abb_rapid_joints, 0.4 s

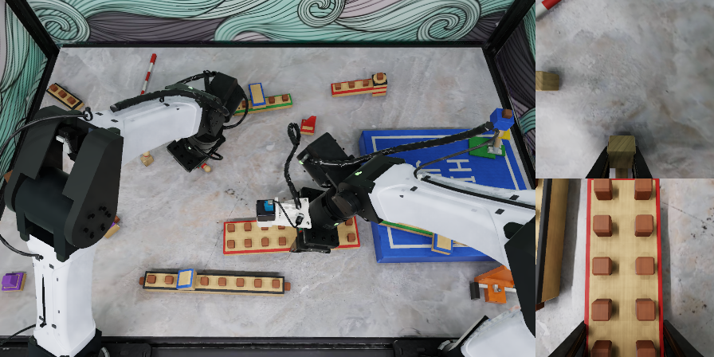R joints 39 100 55 -30 -23 -50, 225 -41 42, -5 45 -89, 100 4 -3, 63. L joints -26 126 88 -48 -25 -74, 413 175 19, 26 33 -91, 75 -66 -2, 21. Camera -3 7 717, 45 0 -89, 0 -100 0
T_ROB_R: MoveAbsJ [39.3,100.1,54.7,-30.2,-23.3,-50.2], vmax, fine, tool0;
T_ROB_R: g_MoveTo 63.2;
T_ROB_L: MoveAbsJ [-25.8,126.0,88.4,-47.7,-24.9,-73.9], vmax, fine, tool0;
T_ROB_L: g_MoveTo 20.7;

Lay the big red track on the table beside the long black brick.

T_ROB_R: MoveAbsJ [39.7,98.8,49.6,-25.2,-25.1,-52.9], vmax, fine, tool0;
T_ROB_R: g_MoveTo 49.3;
T_ROB_L: g_MoveTo 7.7;
